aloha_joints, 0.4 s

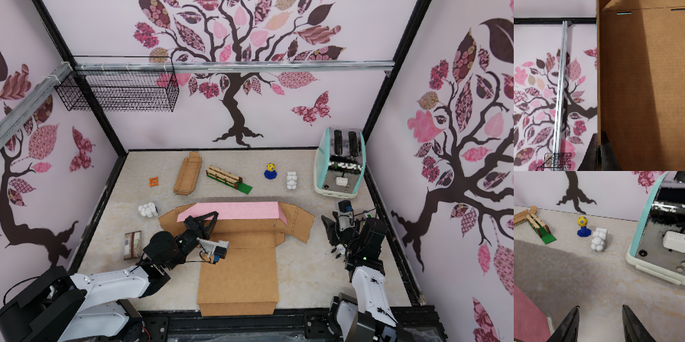R joints -23 52 15 9 -40 -18, 291 -314 133, 88 31 -35, 33 -94 -1, 41. L joints -41 73 15 57 -1 90, 273 62 189, 76 -66 0, 0 1 -100, 3. Camera -143 -54 879, 65 -2 -76, -3 -100 0
[-0.723, 1.272, 0.262, 1.003, -0.010, 1.575, 0.03, -0.399, 0.915, 0.263, 0.163, -0.699, -0.312, 0.44]

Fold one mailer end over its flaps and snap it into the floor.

[-0.736, 1.213, 0.255, 0.875, -0.015, 1.529, 0.00, -0.353, 0.866, 0.249, 0.143, -0.658, -0.284, 0.45]
